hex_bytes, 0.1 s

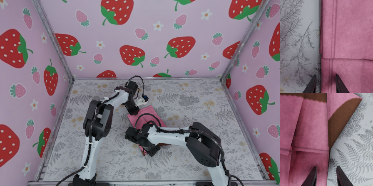R 64 882 329, 19 97 17, 65 0 -76, 33. L -33 886 568, 22 97 12, 47 0 -88, 33. Camera 909, 0 77 63, 100 0 0

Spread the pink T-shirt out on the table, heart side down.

8048037FF800800800A938008067FF800800800A8F
